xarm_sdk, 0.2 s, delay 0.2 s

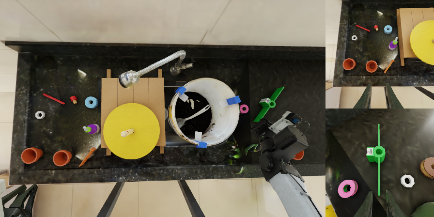R 453 -477 75, 55 -45 -70, -63 -78 1, 24. L 289 308 260, 57 0 -82, -1 -100 0, 25. Camera 459 -10 692, 8 -7 -99, -1 -100 6
right.set_servo_cartesian([452.6, -476.8, 75.0, 179.4, -45.3, -38.7])
right.set_gripper_position(220)
left.set_servo_cartesian([288.6, 307.5, 260.3, -179.7, -34.7, -0.6])
left.set_gripper_position(228)

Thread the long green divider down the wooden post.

right.set_servo_cartesian([460.3, -483.1, 62.5, 179.2, -44.9, -38.8])
right.set_gripper_position(218)
left.set_servo_cartesian([288.9, 307.3, 260.3, -179.7, -34.8, -0.6])
left.set_gripper_position(227)
